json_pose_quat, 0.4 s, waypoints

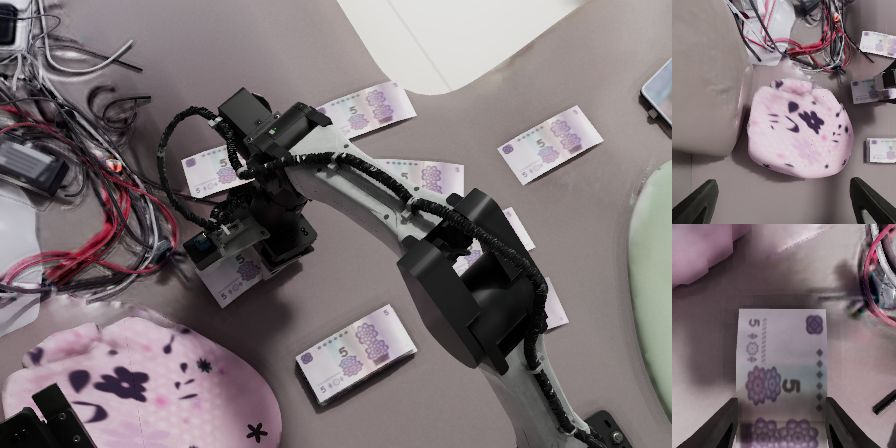R 410 -20 40, -7 42 -90, 99 12 -2, 61. L 283 245 305, 48 -2 -88, 1 -100 2, 94. Camera 113 32 950, 29 -17 -94, -50 -87 0
{"right": {"position": [0.410, -0.020, 0.040], "rotation": [0.170, -0.649, -0.729, -0.137], "gripper": 0.061}, "left": {"position": [0.283, 0.245, 0.305], "rotation": [0.010, 0.969, 0.008, 0.246], "gripper": 0.094}}

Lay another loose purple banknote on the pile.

{"right": {"position": [0.317, -0.050, 0.081], "rotation": [0.145, -0.671, -0.710, -0.158], "gripper": 0.056}}
